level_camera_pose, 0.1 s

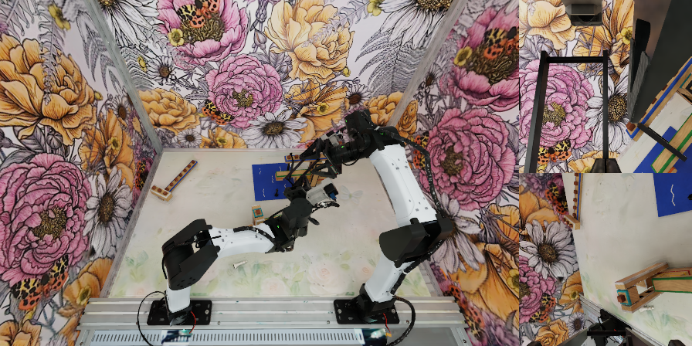R 166 544 492, -76 62 20, 61 78 -12, 76. L 150 581 463, 21 -3 98, 62 78 -11, 3. Camera 866, 1 77 64, 100 -1 0
R541636373424562520561578488076 L537645366521497598562578489003

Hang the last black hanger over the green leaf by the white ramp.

R541636373424562521561578489076 L537645366521497598562578489000
